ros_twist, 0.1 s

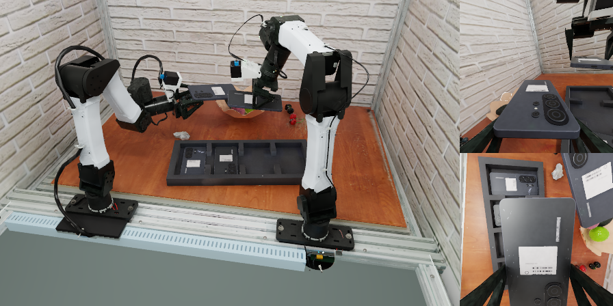R 318 -104 241, 13 36 -92, 98 12 18, 78. L 364 100 211, 52 -85 9, -82 -52 -22, 78. Camera -601 -174 701, 80 13 -59, 16 -99 0

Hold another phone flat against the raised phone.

right_twist: {linear: {x: 0.004, y: 0.022, z: 0.016}, angular: {x: 0.03, y: -0.04, z: 0.04}}
right_gripper: {position: 0.037}
left_twist: {linear: {x: -0.140, y: -0.187, z: -0.002}, angular: {x: 0.00, y: 0.00, z: -0.57}}
left_gripper: {position: 0.037}
